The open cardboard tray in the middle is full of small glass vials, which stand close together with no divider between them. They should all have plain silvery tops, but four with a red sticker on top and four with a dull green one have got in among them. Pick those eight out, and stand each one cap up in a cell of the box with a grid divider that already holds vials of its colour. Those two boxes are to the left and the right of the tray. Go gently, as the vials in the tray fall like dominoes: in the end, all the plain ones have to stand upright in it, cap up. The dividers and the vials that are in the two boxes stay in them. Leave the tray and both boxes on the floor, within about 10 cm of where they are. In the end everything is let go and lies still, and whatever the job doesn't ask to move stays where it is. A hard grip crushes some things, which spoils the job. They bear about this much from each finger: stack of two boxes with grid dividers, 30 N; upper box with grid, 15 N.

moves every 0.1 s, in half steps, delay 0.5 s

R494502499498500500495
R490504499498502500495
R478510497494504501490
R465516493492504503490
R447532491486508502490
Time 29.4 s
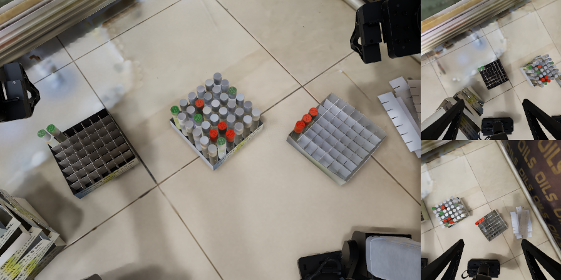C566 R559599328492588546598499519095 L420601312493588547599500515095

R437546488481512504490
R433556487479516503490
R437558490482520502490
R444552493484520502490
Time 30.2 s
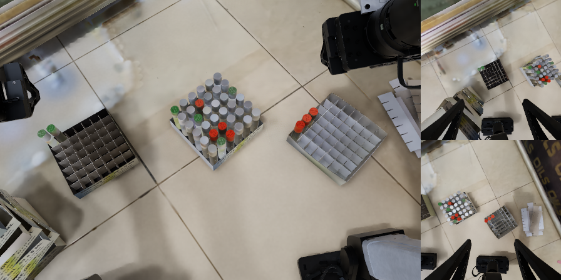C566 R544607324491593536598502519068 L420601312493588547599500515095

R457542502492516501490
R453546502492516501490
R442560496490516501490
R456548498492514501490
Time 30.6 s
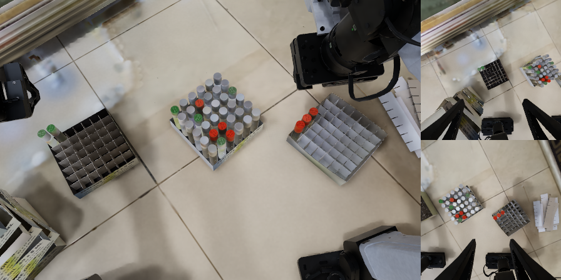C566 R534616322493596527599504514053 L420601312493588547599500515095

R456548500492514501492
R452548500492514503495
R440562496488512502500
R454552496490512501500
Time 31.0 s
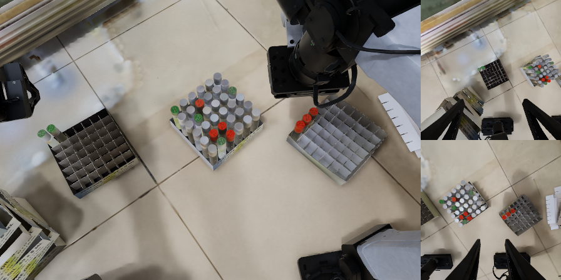C566 R526623321493597522599505509038 L420601312493588547599500515095

R452552496490512503500
R448550493489512505500
R449552491489510505500
R453552490488508502500
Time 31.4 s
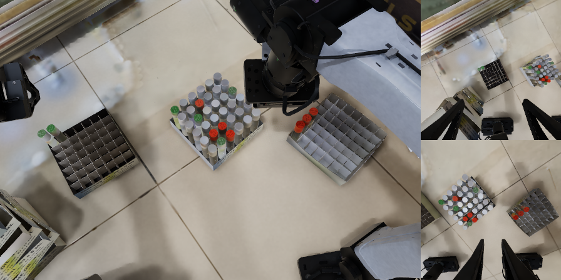C566 R519631321494598517600505504030 L420601312493588547599500515095

R461546491490508503500
R465538491492508503500
R473536490492506501500
R481532489492504499500
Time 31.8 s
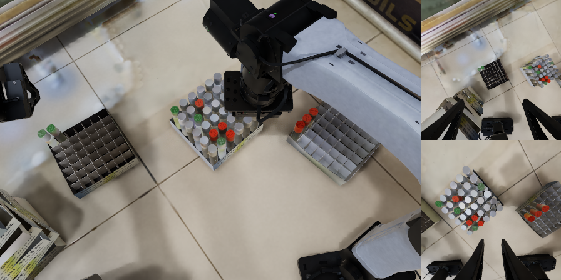C566 R511639320494599512600506500030 L420601312493588547599500515095

R485528490490504497500
R491522489492502497500
R493522489492502497500
R495520491492502497500
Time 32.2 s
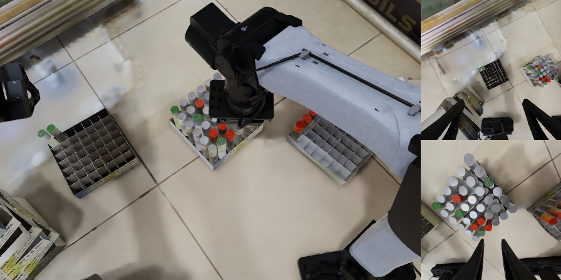C566 R506645320494599509600507497030 L420601312493588547599500515095

R497522490491500495500
R498524488491500495500
R500520488493500495500
R499514490495500495500
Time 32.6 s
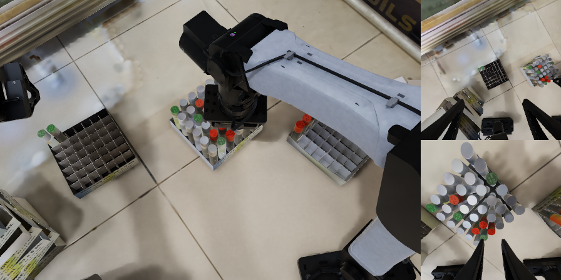C566 R505648320495600507600506496030 L420601312493588547599500515095

R500512488495500495500
R500512488495500495500
R500510488494500497500
R499510490494500497500
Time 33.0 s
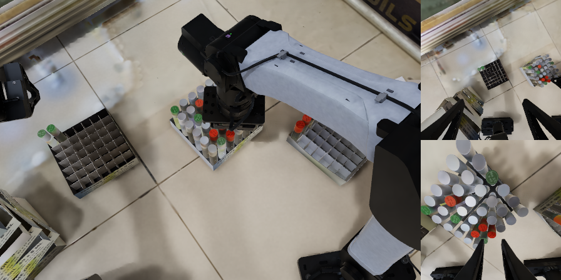C566 R505650320496600505600504495030 L420601312493588547599500515095

R499510490494500497500
R499508490494500497500
R501504490
R503502492
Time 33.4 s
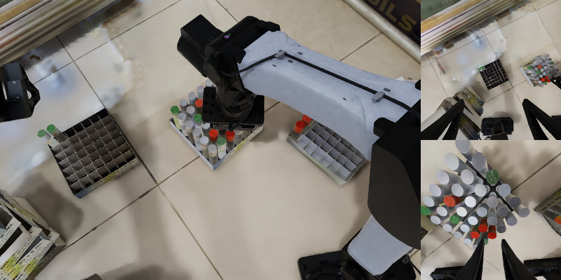C566 R505650319496600504600504495030 L420601312493588547599500515095

R503500496
R503500496
R503500496
hold
hold
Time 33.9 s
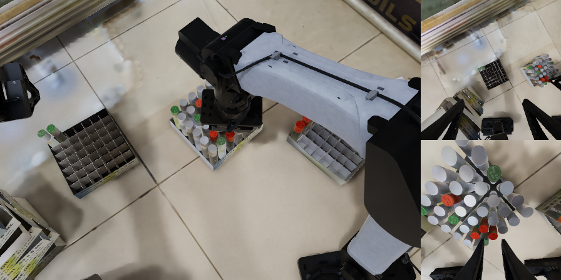C566 R504651319496600503600504495030 L420601312493588547599500515095

hold
R498500500
R496502499
R498504500
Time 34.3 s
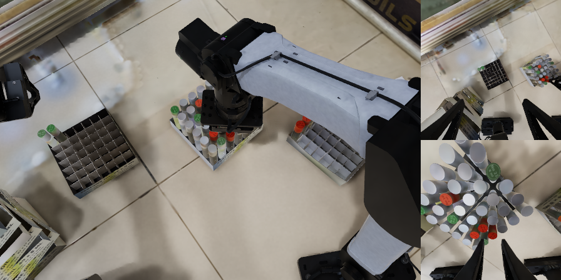C566 R504651318497600502600503495030 L420601312493588547599500515095

R498508500500500498500
R500510502
R499510504498500498500
R499512504
R499510504498500498500
R499510506
R499510504498500498500
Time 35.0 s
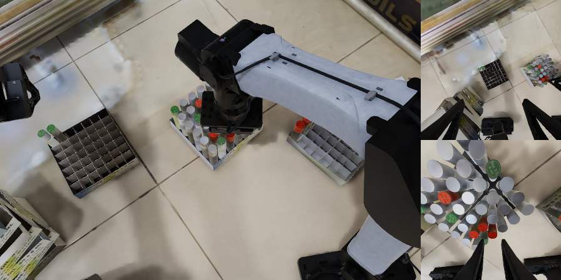C566 R504652318497600502600503495030 L420601312493588547599500515095

R499512504
R499514504498500498500
R499514504498500498500
R499514504499500496500
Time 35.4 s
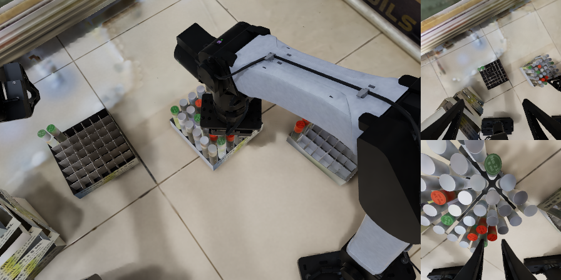C566 R504654317499600500600501495030 L420601312493588547599500515095

R499510504
R499506506
R499502506502500500495
R499500506502500500495
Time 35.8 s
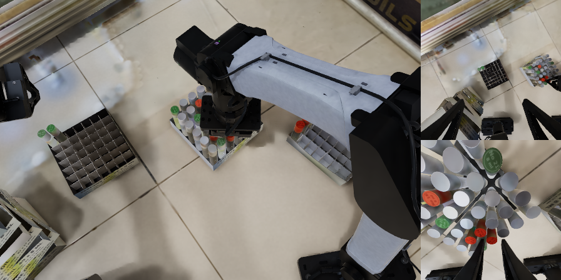C566 R505655317500600498600500495030 L420601312493588547599500515095

R499500506502500500490
R499500506502500500490
R499500506502500500490
R499500506502500500493
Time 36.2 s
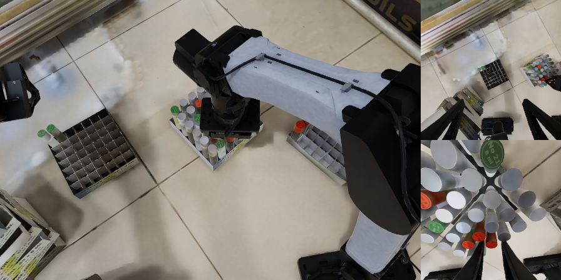C566 R505657317502600497600498495028 L420601312493588547599500515095

R499500506502500500494
R499500506502500500495
R499500506502500500495
R499500504500500500505
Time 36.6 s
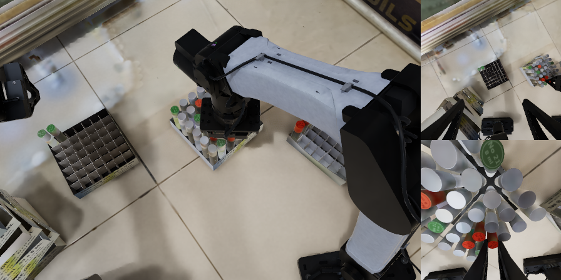C566 R505657317502600497600498495016 L420601312493588547599500515095

R499500504
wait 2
R500496502
R500492502
R502484500
R502474498
R502460498 L506500501500500500495
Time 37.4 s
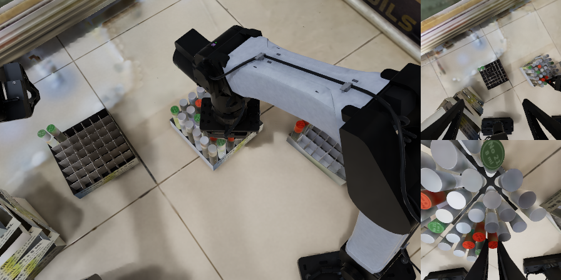C566 R505657317502600497600498495015 L420601312493588547599500515095

R505448495 L510502501498500500495
R507438493 L524506501496502499490
R509430491 L536512503494502499490
R511424489 L554520503490502499490
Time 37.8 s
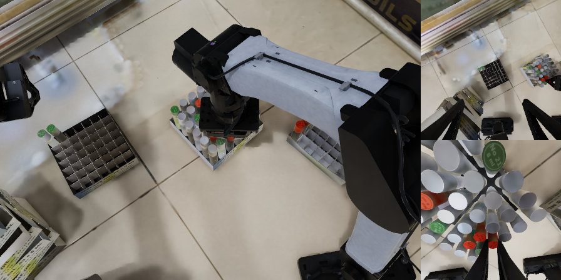C566 R504656318501600497600498495015 L420601312493588547599500515095

R512418487 L563530500486500498490
R514422486 L568536501486500498490
R515428482 L568542501484498500490
R517442482 L556538501486496500490
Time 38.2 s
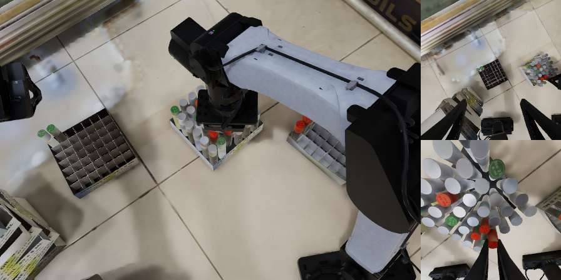C566 R503650319501600498600499495015 L423602313494588547599500511083

R523444481500498498500 L554540505488494500490
R529442482 L556544505488494500490
R528442484504498501500 L556544505488494500490
R540438485510496503500 L559544508488496500490
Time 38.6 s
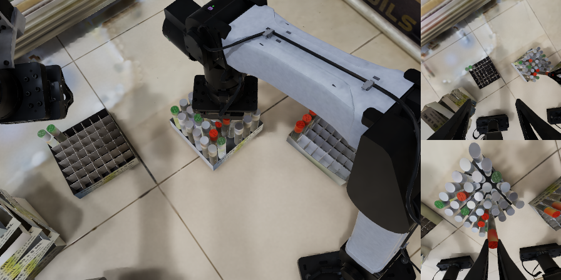C566 R502640319500600499600500495015 L436607314498591542600500505069

R554440485512494504500 L559546510488494500490
R561444484514492502500 L557546508488496502490
R575460482514490500500 L559550508488496502490
R583474481512488498500 L561552508488496502490
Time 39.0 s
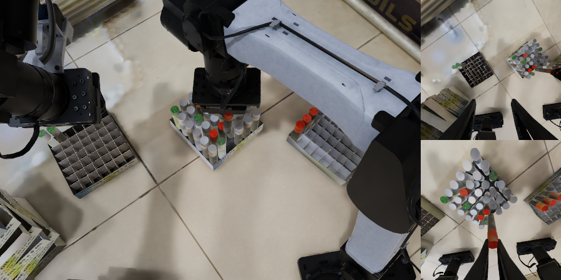C566 R504635318501600498600499496015 L448613315500594535600500501054

R587480483514486498500 L559550508488496502490
R588482490518484498500 L557550508488496500493
R588486491520482499500 L556550505488496500500
R592488494520480499500 L556552505488498500500
